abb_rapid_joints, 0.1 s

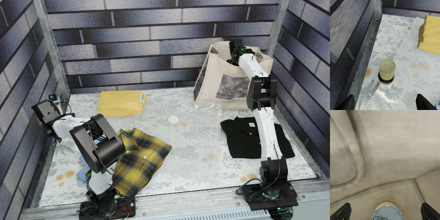R joints 0 144 146 -52 20 22, 624 -369 164, 59 -35 -73, -50 -86 0, 83. L joints 42 70 44 -11 27 18, 315 485 172, 82 13 -55, 17 -99 1, 75. Camera -498 152 874, 76 -9 -64, -11 -99 0
T_ROB_R: MoveAbsJ [-0.3,143.5,145.5,-52.2,20.4,21.9], vmax, fine, tool0;
T_ROB_R: g_MoveTo 83.5;
T_ROB_L: MoveAbsJ [42.0,70.4,43.7,-11.5,27.0,18.4], vmax, fine, tool0;
T_ROB_L: g_MoveTo 74.8;

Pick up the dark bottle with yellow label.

T_ROB_R: MoveAbsJ [-0.2,141.6,143.1,-51.7,20.6,21.3], vmax, fine, tool0;
T_ROB_R: g_MoveTo 84.0;
T_ROB_L: MoveAbsJ [41.3,72.5,37.7,0.5,27.4,16.5], vmax, fine, tool0;
